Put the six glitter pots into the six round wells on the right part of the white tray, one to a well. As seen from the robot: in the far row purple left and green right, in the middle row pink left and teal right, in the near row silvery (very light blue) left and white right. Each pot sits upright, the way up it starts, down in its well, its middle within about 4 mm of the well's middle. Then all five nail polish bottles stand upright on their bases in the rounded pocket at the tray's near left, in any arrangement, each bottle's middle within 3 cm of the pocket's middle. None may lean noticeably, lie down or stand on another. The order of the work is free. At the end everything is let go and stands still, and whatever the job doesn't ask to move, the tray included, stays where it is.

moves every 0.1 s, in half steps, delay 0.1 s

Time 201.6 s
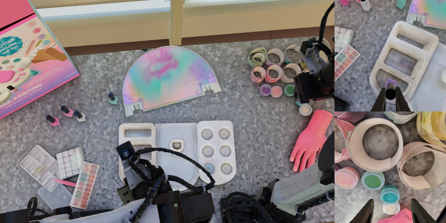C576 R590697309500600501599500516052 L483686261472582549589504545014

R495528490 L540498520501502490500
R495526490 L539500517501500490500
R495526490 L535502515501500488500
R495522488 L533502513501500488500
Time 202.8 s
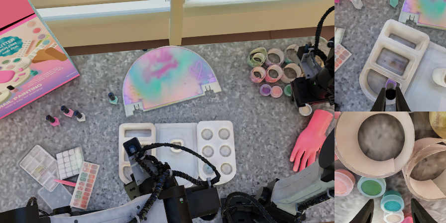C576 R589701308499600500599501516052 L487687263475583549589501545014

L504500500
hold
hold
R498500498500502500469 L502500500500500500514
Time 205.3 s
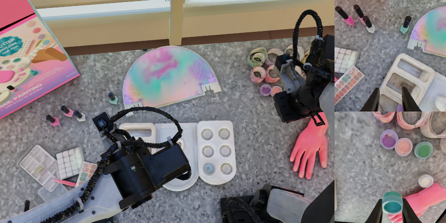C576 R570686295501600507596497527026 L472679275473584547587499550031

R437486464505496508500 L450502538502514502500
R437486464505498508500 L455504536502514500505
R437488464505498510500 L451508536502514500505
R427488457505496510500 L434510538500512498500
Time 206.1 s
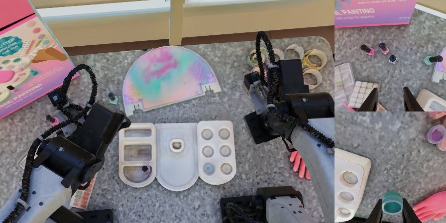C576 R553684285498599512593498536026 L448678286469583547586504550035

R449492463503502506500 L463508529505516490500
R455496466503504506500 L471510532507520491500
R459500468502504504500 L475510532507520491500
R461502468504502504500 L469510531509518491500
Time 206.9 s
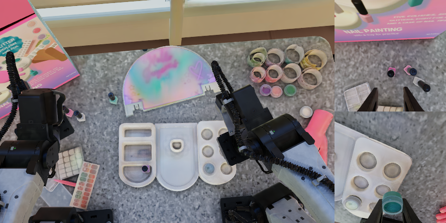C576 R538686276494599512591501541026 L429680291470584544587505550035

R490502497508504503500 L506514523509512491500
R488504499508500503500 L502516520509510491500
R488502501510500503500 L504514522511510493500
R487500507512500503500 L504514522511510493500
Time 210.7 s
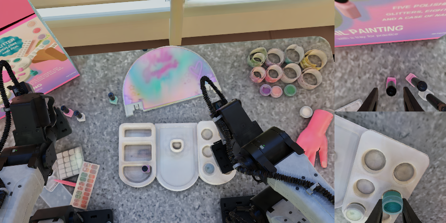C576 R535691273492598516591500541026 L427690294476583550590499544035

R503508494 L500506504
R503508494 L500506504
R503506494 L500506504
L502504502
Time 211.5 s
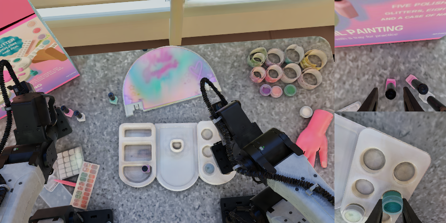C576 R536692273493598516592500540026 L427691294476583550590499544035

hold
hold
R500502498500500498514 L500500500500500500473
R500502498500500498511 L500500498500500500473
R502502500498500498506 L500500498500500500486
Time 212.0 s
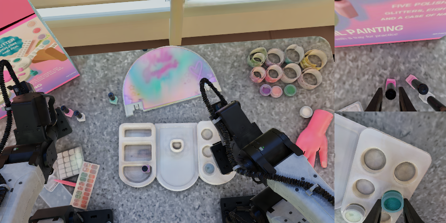C576 R535692273493598516591500540034 L427691294476583550590499544018

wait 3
R502492500 L500490500500500500505
R502484500 L500478500
R508468505 L500456498
R513454509 L500434500
R526448518498496500500 L500408504
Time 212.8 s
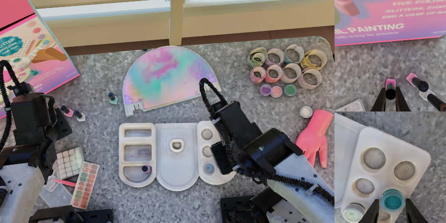C576 R536691273493599516592500539037 L427689294476584549590500544014

R538452521498490500500 L500396504
R535462515496486500500 L502414496
R539470515494480499500 L529438485494504499500
R544474522492478501500 L556456475492508499500
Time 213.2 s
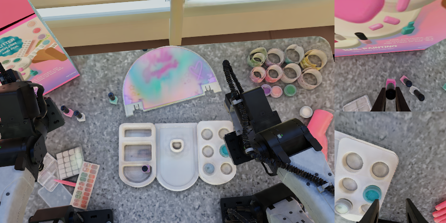C576 R543686277497599516593497536037 L427676296476582552590498544014

R550476528492478503500 L573458472494510501500
R549478532494474503506 L571460472498506504500
R547480534495472506506 L567464472500502504500
R547480534495472506500 L563470469500500504500
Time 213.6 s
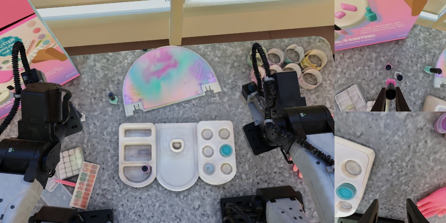C576 R555685281499599511593496537041 L441672293484584552594498533014

R549482538497472506508 L561472465502498504500
R548482542499472506508 L557470463504498504500
R550484545499474506500 L556472463504498504500
R552486549501474506505 L550474456506498505500
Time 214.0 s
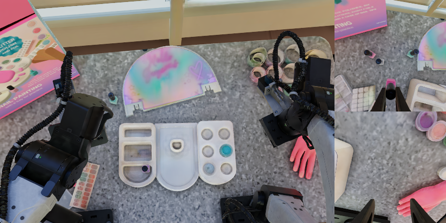C576 R565685285500600505591498542049 L455672287488585551597498525014

R554490553502476504500 L548476452505498507500
R555490555504476504500 L545480448505498507500
R559496557504478502500 L537482445505498507500
R563498556506480503500 L531488443505498507500
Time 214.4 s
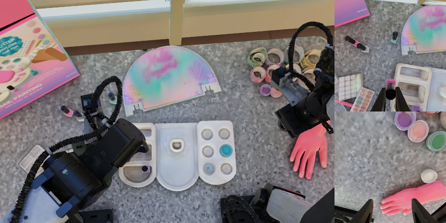C576 R575686290499600501588501548054 L468672279494585552599497516014

R565502556504480500500 L527490440505498507500
R556508549504482500500 L521496446505496507500
R546510544504482500500 L512500455507494507500
R535510535504484500500 L503500464509492507500
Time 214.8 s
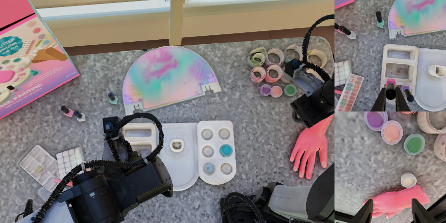C576 R585689296498600499585502552054 L477674268498585552599496510014

R531506531504488498500 L496498474509492509500
R528502529506490499500 L490500479509492509500
R522504526506492499500 L483504488507494511500
R518506524506492499500 L478506496509496511500
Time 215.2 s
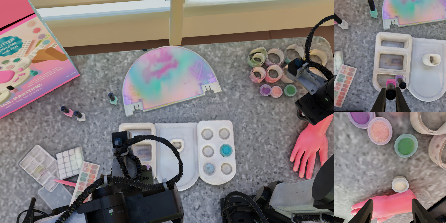C576 R588692298499600498583502555054 L481676262500585552599494509014

R514506521504492500500 L474510502509496513500
R512508519504492500500 L478512502509498515500
R513510517502494500500 L484510503509500513500
R511510515502494500500 L488508503509500509500
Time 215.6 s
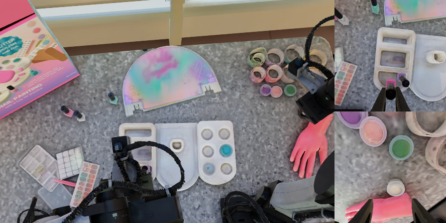C576 R590694299499600499582501557054 L481678261498585552599496510014

R509508513 L488504505509500509500
R507502511 L487498507509500509500
R505500508 L487494509509500509500
R503500506 L485494509509500509500
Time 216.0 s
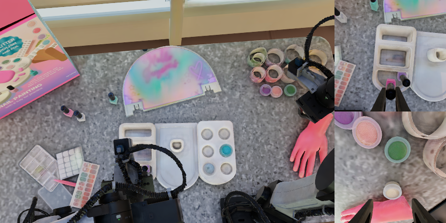C576 R591695300500600499582500557054 L481680260498585552599496510014

R503500506 L485494509509500509500
R503500506 L483494509509500509500
R501498506 L483494509507500509500
R501496508 L486496505505500508500
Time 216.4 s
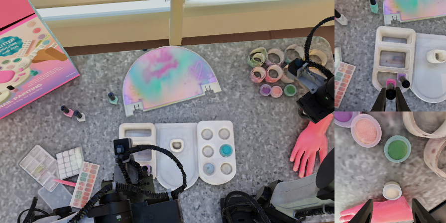C576 R591695300500600499582501558054 L481680261498584554599496510014

R501494508 L488498503501500508500
R501494506 L488500499499500506500
L492500499
L494500499
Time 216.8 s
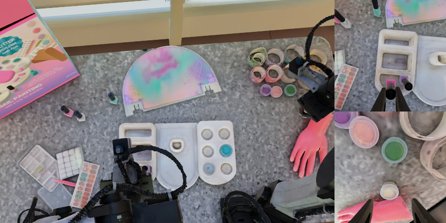C576 R592695301500600500581500559054 L480679261496583555600498510014

hold
hold
hold
hold
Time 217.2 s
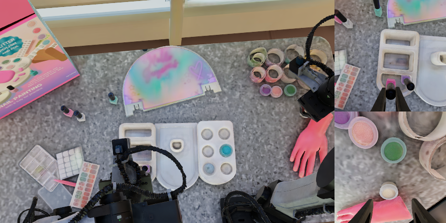C576 R592695301500600500581500559054 L479679261495583555600499510014

hold
hold
hold
hold
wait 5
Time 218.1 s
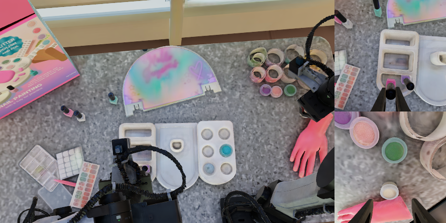C576 R592695301500600500581500559054 L479679261495583555600499509014

hold
R500504498500494500500 L502514498
R500508496500488500500 L504528496
R501512494500482500500 L506536499
R501518492500478500500 L512534503
R499524492500480500500 L513524507501498494500
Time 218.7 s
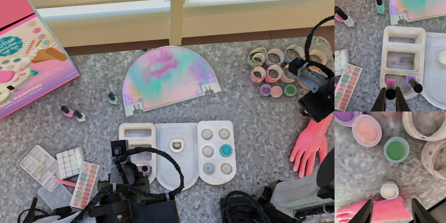C576 R592695301500600499578501562054 L477683261493583555600502509014

R499528492500484500500 L511516509501498494500
R499532494500488500500 L507508511501498494500
R498530496502490500500 L499506514
R498526496502492498500 L499504512
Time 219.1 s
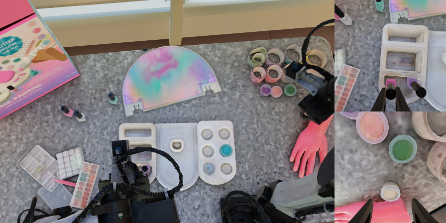C576 R592697300499600499574502567054 L477685261493583555600502509014

R498524498502494498500 L499502512501500494500
R498524498 L499502510
R498524498 L499506508
R498526496 L502510504
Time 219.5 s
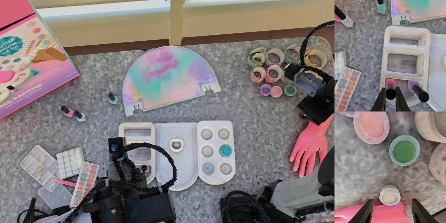C576 R592698300499600499573501568054 L476685263494583555600500510014

R498522496 L504510502
R498518496 L504508502
R498516496 L504504502
R496516496 L504504502
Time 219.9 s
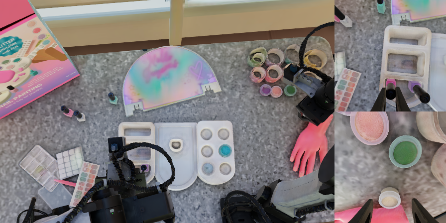C576 R592699300499600499573501569054 L476686263495583556600500509014

R498512496 L504504502
R500506500 L504504502
L504504502
L504504500
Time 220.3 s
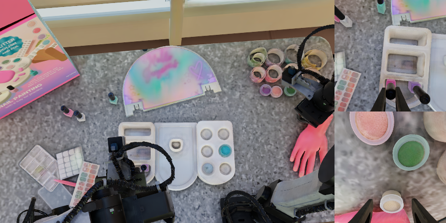C576 R592701299499600500572501569054 L476686263495583556600500509014

L504502500
L504502498
hold
hold
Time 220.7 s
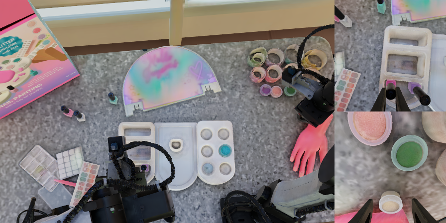C576 R592701300500600500572500569054 L476686264495583555600500510014

hold
hold
R500500498500500500467 L502500500500500498514
R500500498500500500467 L500500500500500498506
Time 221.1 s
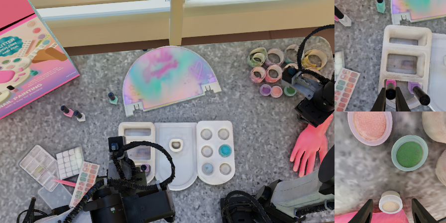C576 R592701300500600500572500569046 L476686263495583555600500510015

R500500498500500500482
R500500500500500500495
R500500500500500500495
R500500500500500500495
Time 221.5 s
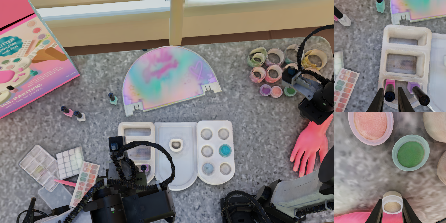C576 R592701299500600500572500569026 L476687263495583555600500510020

R500500498500500500505
R500494498 L498494498500500500512
R500486498500502500500 L496492496500500500512
R498474498500506500500 L494484495500500500507
R496462498502510500500 L495478493
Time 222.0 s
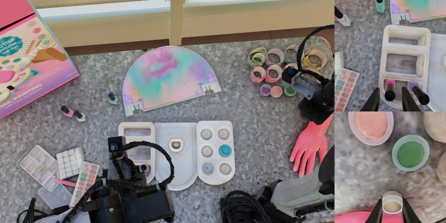C576 R592701299500600500572500569026 L476686263496583555600498510031

R489444493502516500500 L492470495
R483428492504522500500 L494460495
R471414489508530499500 L495450512496512504500
R455412484510534499500 L492446527491524507500
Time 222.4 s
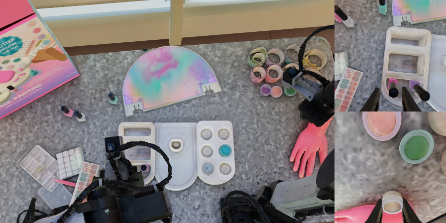C576 R590698297499600499576502565026 L475684263496583555600499509031

R438420476510538501500 L482458543485536513500
R429434466508542503500 L482468549480550518500
R422454453505546507500 L488480549478562518500
R418466447503548508500 L500480548479570514500
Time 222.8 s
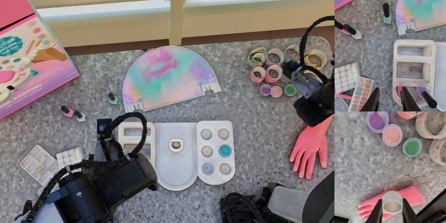C576 R583687295502600505584496554026 L468680270495587548600505501031

R420470449505548508500 L512478551481574508500
R424472453507550507500 L515476554483574507500
R426476453507550507500 L513478553486574505500
R428480453507550507500 L507482553486572505500
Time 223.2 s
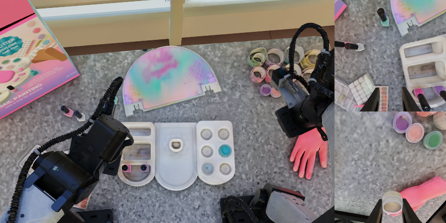C576 R570684288501600508592496539026 L463679276499593537596511475031

R430484454505552507500 L503482553486572503505
R432486454506554505500 L501478554488570503505
R434488454506554505500 L496480550486570503500
R436490456506556503500 L490484545484568505500
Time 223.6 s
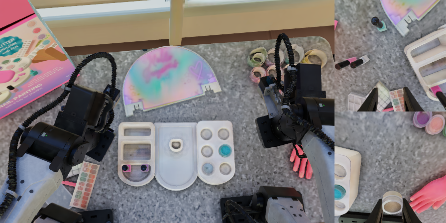C576 R558682282500599511597498523026 L459679284502596526585512449035

R433492458508558501500 L481488538482566504500
R433494464508560499500 L477492532479566506500
R442498457508560499500 L471494528479564506500
R456500456510560499500 L474496522482560504500
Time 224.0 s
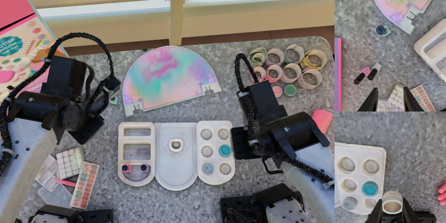C576 R543682275499599512600500509026 L453679291503599517568510427035

R475500462510556499500 L480496516484548501500
R489502467510550497500 L481498512484544501500
R498504476510544497500 L481500514484542501500
R500506478510538497500 L481502514484538501500
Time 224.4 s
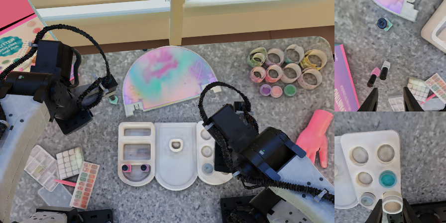C576 R536684268501599512600500492026 L448680294501600509550507414035

R505500486512532499500 L487500511488530501500
R507500495512526499500 L492502505488526499500
R510502501512522499500 L494504503490520499500
R510504501510518497500 L494508503490518501500
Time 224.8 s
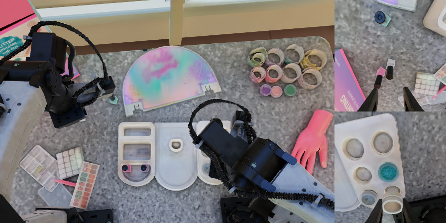C576 R535686264503599513598500482026 L445681296500600504538504408035

R506504505510516499500 L494510503490516501500
R503502506512514501500 L493508505492516501500
R501504508512512501500 L489508509492514501500
R499500512514510501500 L491504509494510501500
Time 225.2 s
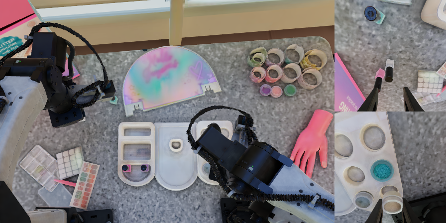C576 R536688262505599512597497477026 L444684296500600500531500405035

R497494516514508503500 L493500509496506502500
R498492518514508503500 L497496510
R498492518514506503500 L497494510
R499492516514506501500 L497494510
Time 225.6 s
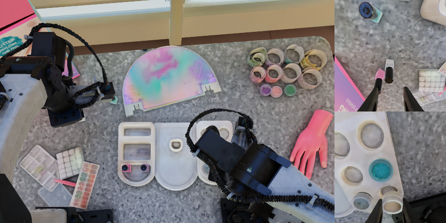C576 R536689262505599512597498476026 L443685296500600499528499404035

R501490516514506501500 L497494510
R499492514510506501500 L498496504
R499494510508504503500
R499496506 L499500494
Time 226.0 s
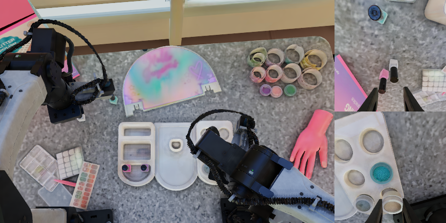C576 R536689263505599516597499474026 L443684298499600500528500404035

R498496504 L499500494
hold
hold
hold
